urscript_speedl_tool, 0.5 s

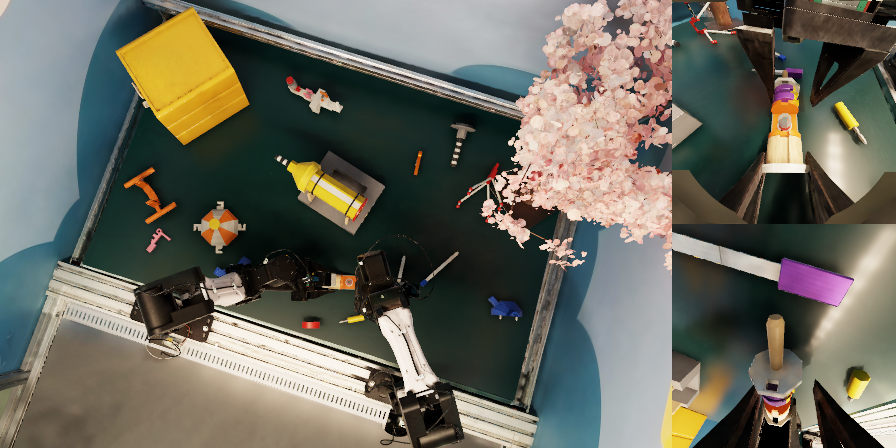R 67 1366 23, -20 97 13, -1 13 -99, 53. L -14 1381 38, 86 50 -4, -4 -1 -100, 44. Camera 1404, 0 99 13, 100 0 0

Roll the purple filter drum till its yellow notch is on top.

speedl(in_tool([0.000, 0.005, -0.001, 0.12, 0.01, -0.02]), a=5) # right
rq_move(102) # right
speedl(in_tool([0.001, 0.008, 0.001, 0.00, 0.00, 0.00]), a=5) # left
rq_move(255) # left
